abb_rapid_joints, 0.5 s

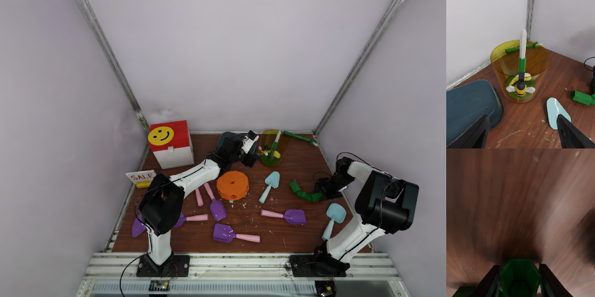R joints -27 109 70 -58 -9 48, 286 -418 20, -5 20 -98, -97 -25 0, 40. L joints -37 111 84 2 14 5, 433 -78 204, 55 -73 -41, -79 -61 4, 79. Camera -49 63 800, 64 1 -77, 0 -100 -1
T_ROB_R: MoveAbsJ [-26.9,108.8,70.4,-57.9,-9.2,47.8], vmax, fine, tool0;
T_ROB_R: g_MoveTo 39.7;
T_ROB_L: MoveAbsJ [-37.0,110.9,84.0,2.3,14.0,4.8], vmax, fine, tool0;
T_ROB_L: g_MoveTo 78.9;

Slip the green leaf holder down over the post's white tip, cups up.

T_ROB_R: MoveAbsJ [-25.8,103.5,75.2,-64.5,-8.4,47.6], vmax, fine, tool0;
T_ROB_R: g_MoveTo 0.0;
T_ROB_L: g_MoveTo 79.6;
